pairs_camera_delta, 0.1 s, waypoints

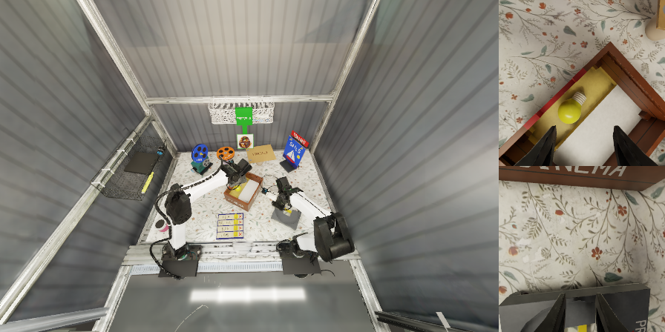R 158 221 890, -20 38 90, 47 -77 43, 30. L -69 86 905, 2 16 99, 95 -32 4, 55. Camera 901, -2 -63 -78

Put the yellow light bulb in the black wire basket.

R: position x=+0 y=+1 z=+0 rotation rx=-0.1 ry=+0.1 rz=-0.1 grip=-1 | L: position x=-5 y=+28 z=+6 rotation rx=-5.3 ry=-1.6 rz=-4.3 grip=+1
